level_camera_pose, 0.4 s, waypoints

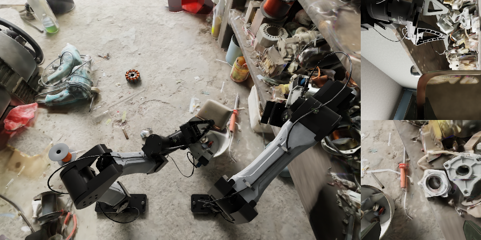R 329 528 319, 15 80 57, 96 1 -27, 92. L 108 544 299, 85 -44 29, 30 85 43, 8. Camera 858, 1 87 49, 100 -2 0
R582632330515580557596501473092 L527636325585456529530585543008

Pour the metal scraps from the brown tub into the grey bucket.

R582632330516580557596501473092 L527641327585460534524588542000
